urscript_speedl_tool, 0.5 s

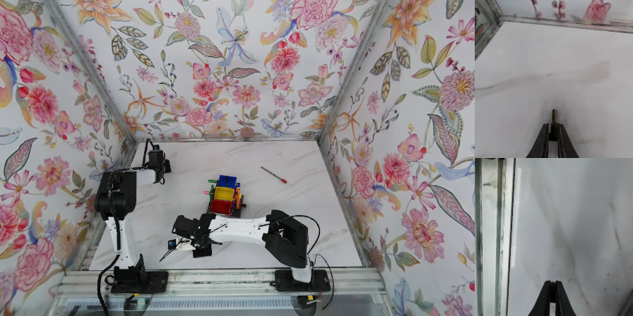R -146 828 230, -22 97 5, -15 -8 99, 6. L -413 860 661, -27 63 73, 96 9 28, 11. Camera 901, 0 77 64, 100 0 0

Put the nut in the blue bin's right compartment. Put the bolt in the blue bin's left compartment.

speedl(in_tool([-0.041, 0.063, -0.072, -0.17, -0.21, -0.09]), a=5) # right
rq_move(255) # right
speedl(in_tool([0.009, 0.015, -0.022, -0.07, -0.08, 0.29]), a=5) # left
rq_move(255) # left
